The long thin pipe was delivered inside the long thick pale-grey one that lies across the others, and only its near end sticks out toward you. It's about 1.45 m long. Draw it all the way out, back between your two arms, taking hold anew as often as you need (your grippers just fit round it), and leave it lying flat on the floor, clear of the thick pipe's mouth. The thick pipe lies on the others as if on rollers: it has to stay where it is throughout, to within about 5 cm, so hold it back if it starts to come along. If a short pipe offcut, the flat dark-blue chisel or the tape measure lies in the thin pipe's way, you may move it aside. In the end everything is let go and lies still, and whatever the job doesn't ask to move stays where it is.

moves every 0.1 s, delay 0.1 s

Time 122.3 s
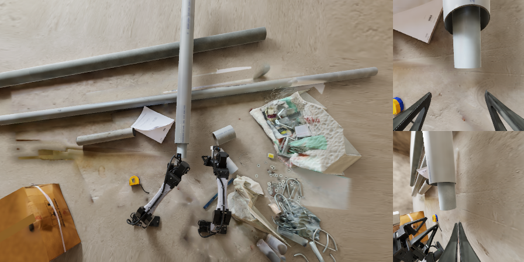C577 R511825282433560543566575499000 L471828268492588546599512495092

R459503533495496527500 L510495517506496499500
R473495518495497519500 L503489510505497498500
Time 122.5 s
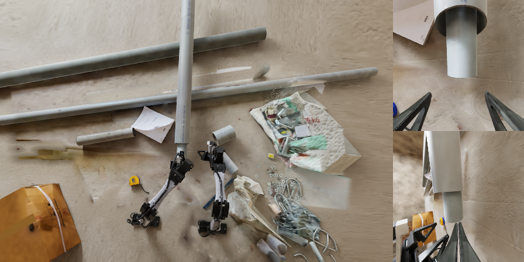C577 R504829290424551542555583499000 L474831271491588546599512496092

R483487508497497512500 L503488509505498498500
R489483503500498507500 L503490507504498499500
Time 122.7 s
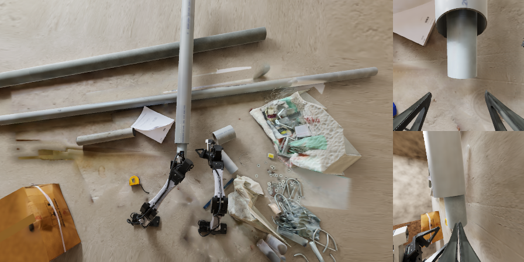C577 R501831292420545539547588494000 L474830271491588547599512497092

R491483504503498505500 L503490507504498499500
R492487503502498504500 L502493506503498499500
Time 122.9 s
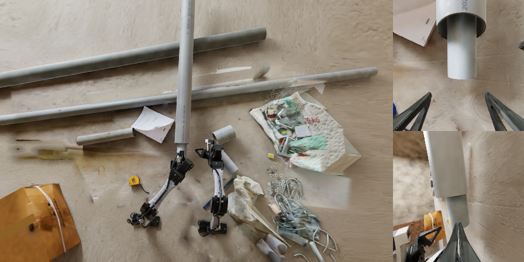C577 R501830293419544539546589494000 L474828272491587549599511498092

R492488502502497503500 L501499503
R493489502502498502500 L501502501
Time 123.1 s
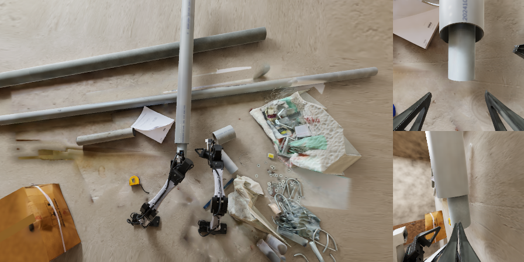C577 R500828293418543539544590495000 L474827273491586550599511499092

R495494501 L500502500
hold
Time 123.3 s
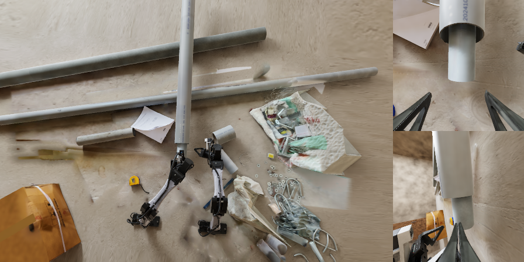C577 R499827293417541539543590497000 L475828273491586550599511500092

hold
hold
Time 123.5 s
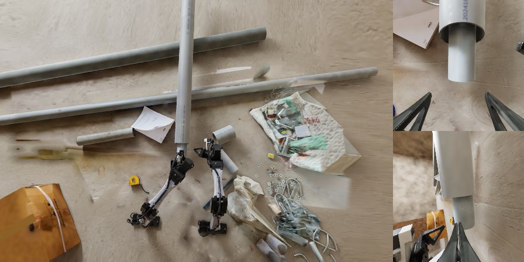C577 R498827293417541538543590497000 L475828273491586550599511500092

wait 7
R492505505 L502509507
R482508510 L503519514
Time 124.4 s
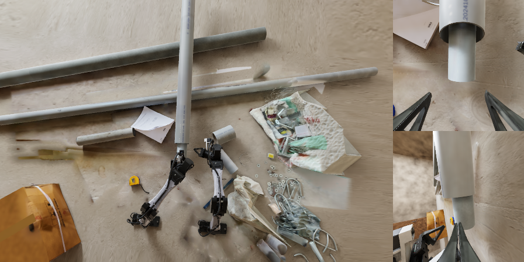C577 R498827293417541539543590497000 L475828273491586550599511500092

R474511514 L503529520
R472510516 L502535520
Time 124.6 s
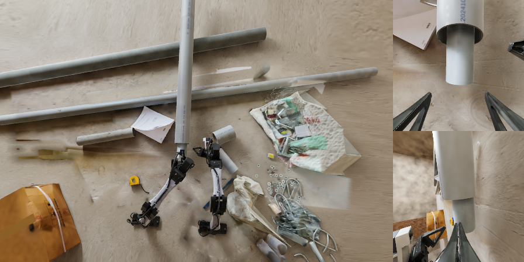C577 R494829295416540537543590498000 L477832276491586551599510500092

R478508515 L498531518
R484506515 L495527517
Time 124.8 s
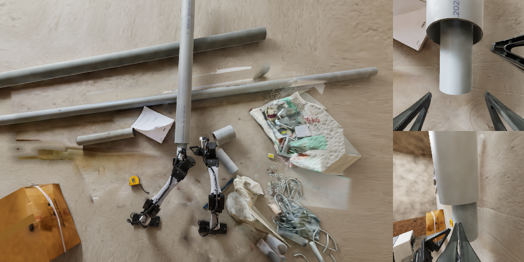C577 R488831297416540536542591498000 L477836279491586551599510500092

R489504514 L494525514
R490504514 L494526513
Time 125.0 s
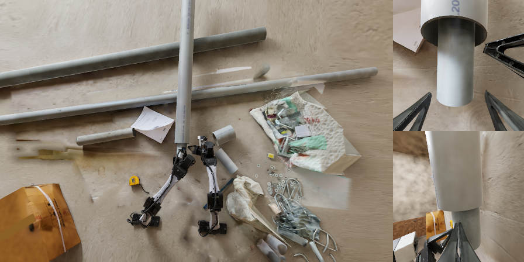C577 R486832299416541537542591497000 L477839281491585552599510500092

R493502512 L494520508
R495502511 L494516503497502501500
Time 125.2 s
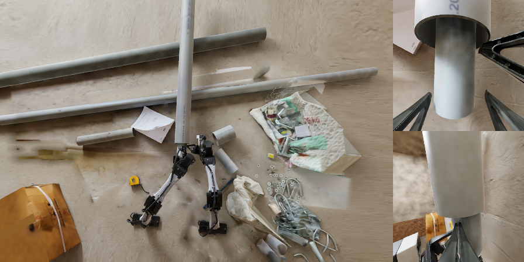C577 R484833300416541537542590497000 L477841283491585552599510500092

R498500508 L495512501
R500499505 L496511500
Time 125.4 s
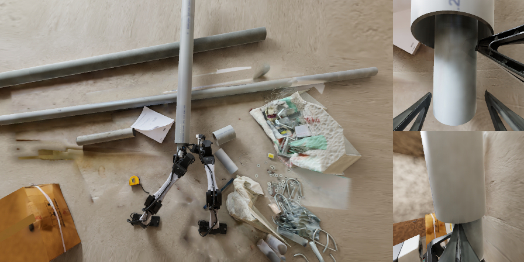C577 R483833301416541537542590497000 L477841283491585552599510500092

R501498504 L495511500
R501498503 L495511500
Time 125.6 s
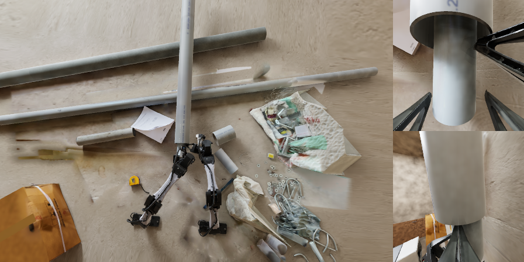C577 R483833301417541537542590496000 L477841284492585552599510499092

R501498503 L495511499
R501499503 L496509499
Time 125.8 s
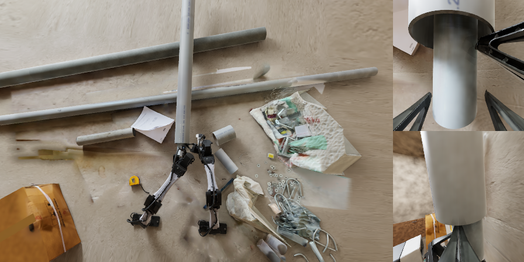C577 R484833302417541537543590496000 L476843284492586551599510499092

R500499502 L498506499
L500504499
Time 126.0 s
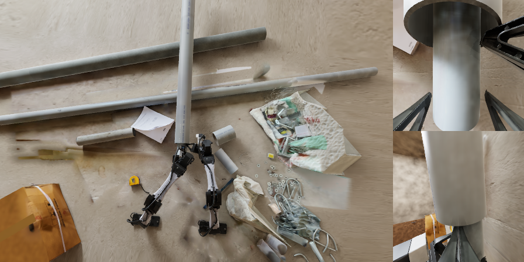C577 R484833302417541538543590497000 L476844283492586550599511498092

hold
hold
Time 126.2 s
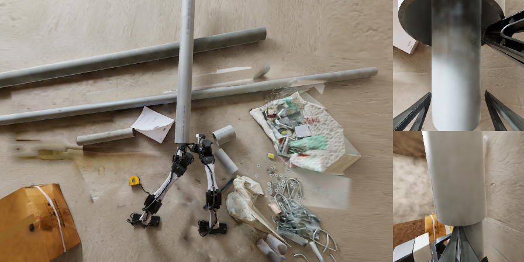C577 R484833302417541538543590497000 L476844283492586550599511498092

hold
hold
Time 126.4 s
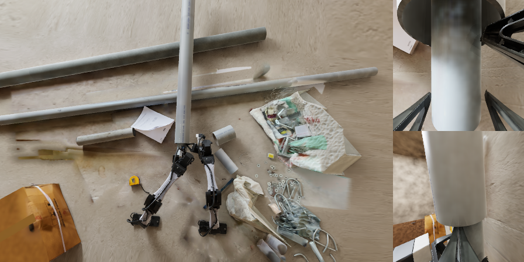C577 R483833302417541538543590497000 L476844283492586550599511498092

hold
hold
L500500500501499500460
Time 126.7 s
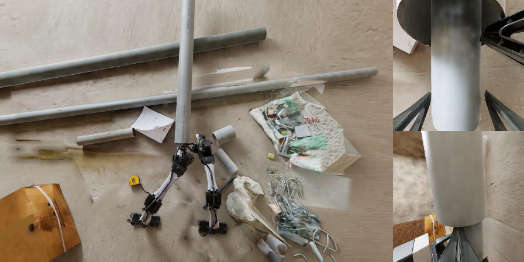C577 R483833302417541538543590497000 L476844283492586550599511498092

L500500500501499500460
L500499500500500500460
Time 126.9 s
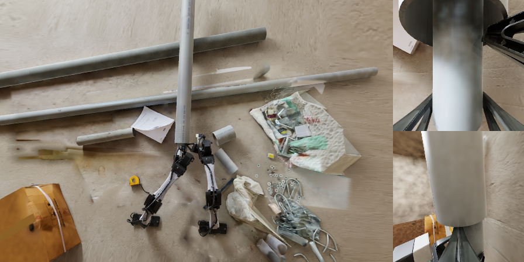C577 R483833302417541538543590497000 L475844284491586550599511499077

L501500499500500500460
L501499499500500500460
